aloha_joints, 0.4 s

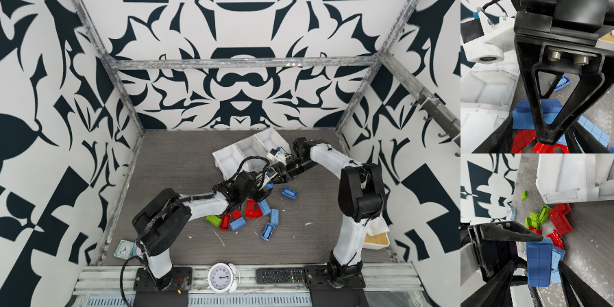R joints 10 114 85 -66 -57 -22, 327 -101 138, -20 81 -54, 39 -44 -81, 64. L joints -50 103 57 16 2 11, 324 -83 131, 54 -68 -51, -82 -55 -14, 63. Camera -97 63 884, 61 0 -79, -1 -100 -1
[-0.876, 1.803, 0.993, 0.280, 0.031, 0.190, 0.68, 0.179, 1.997, 1.490, -1.151, -0.986, -0.391, 0.69]

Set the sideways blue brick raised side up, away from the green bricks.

[-0.876, 1.803, 0.993, 0.279, 0.028, 0.190, 0.56, 0.190, 1.980, 1.460, -1.072, -0.978, -0.342, 0.52]
